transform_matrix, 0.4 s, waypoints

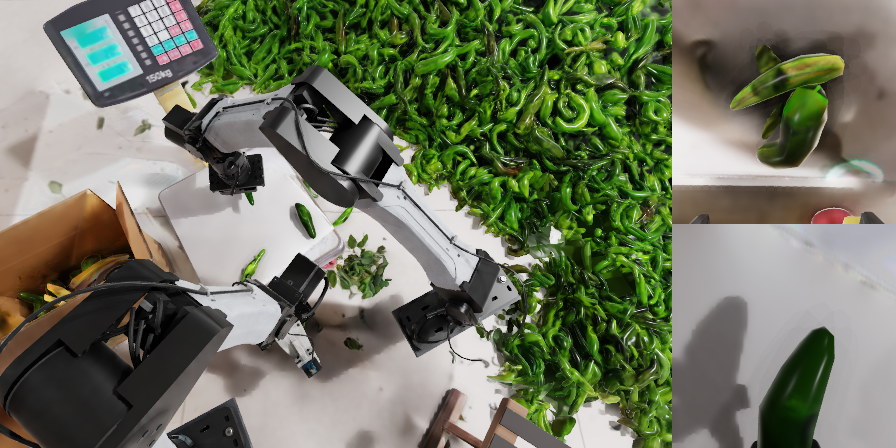R 412 -13 142, 13 -4 -99, -34 -94 -1, 19. L 139 34 92, 14 1 -99, -13 99 -1, 68. Camera -1 -19 830, 34 -17 -93, -46 -89 -1
right matrix: 0.932 -0.337 0.133 0.412 -0.334 -0.942 -0.042 -0.013 0.140 -0.005 -0.990 0.142; gripper: 0.019
left matrix: -0.981 -0.134 0.140 0.139 -0.134 0.991 0.010 0.034 -0.140 -0.009 -0.990 0.092; gripper: 0.068

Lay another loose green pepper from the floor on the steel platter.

right matrix: 0.895 -0.425 0.137 0.416 -0.419 -0.905 -0.076 0.004 0.157 0.010 -0.988 0.128; gripper: 0.014
left matrix: -0.982 -0.087 0.166 0.137 -0.082 0.996 0.034 0.038 -0.168 0.020 -0.986 0.085; gripper: 0.069
